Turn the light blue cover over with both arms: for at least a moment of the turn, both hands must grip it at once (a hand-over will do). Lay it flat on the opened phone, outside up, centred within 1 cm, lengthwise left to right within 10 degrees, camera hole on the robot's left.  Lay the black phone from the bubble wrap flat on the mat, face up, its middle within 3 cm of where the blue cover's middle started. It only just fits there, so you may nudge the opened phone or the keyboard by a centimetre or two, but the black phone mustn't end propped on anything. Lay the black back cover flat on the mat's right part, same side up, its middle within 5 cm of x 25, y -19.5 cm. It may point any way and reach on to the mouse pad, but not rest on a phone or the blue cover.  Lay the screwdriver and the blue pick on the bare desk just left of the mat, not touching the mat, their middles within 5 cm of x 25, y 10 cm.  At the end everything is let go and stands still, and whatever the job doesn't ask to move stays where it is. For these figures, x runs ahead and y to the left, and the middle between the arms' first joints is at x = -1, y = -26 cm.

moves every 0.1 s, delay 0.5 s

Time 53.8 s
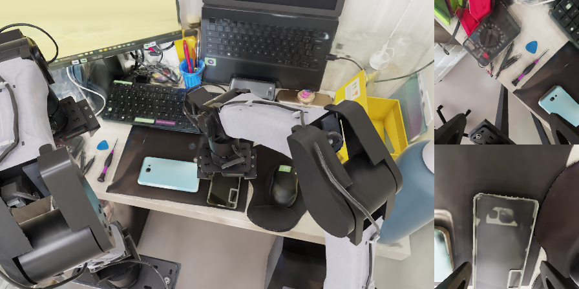C556 R507670345507600507600493505079 L424640345489598517584500555091

R532472522498464508506
R533479522498464508506
R533484523498464508500
R532491522498463508500
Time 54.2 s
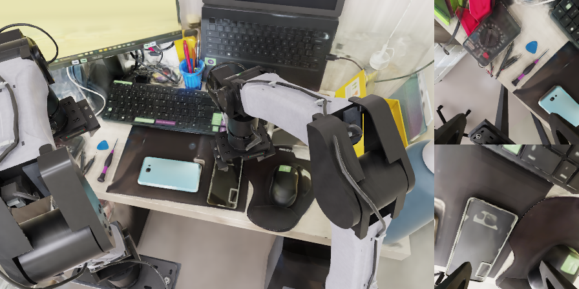C556 R516665351504600503594495534079 L424640345489598517584500555091

R532494522498463508500
R529494522500461509505
R527495523502461510505
R523496520504459510500
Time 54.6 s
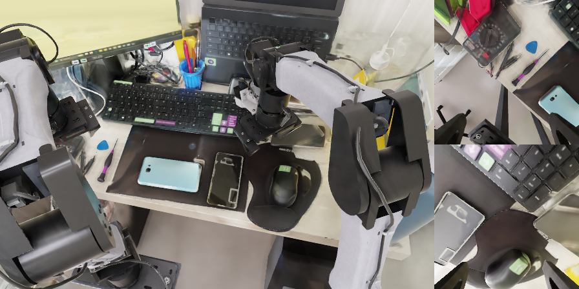C556 R529660360499600503581499559087 L424640345489598517584500555091

R519497518505458510500
R513499514506458510500
R508500512507459510500
R503498508505469509500
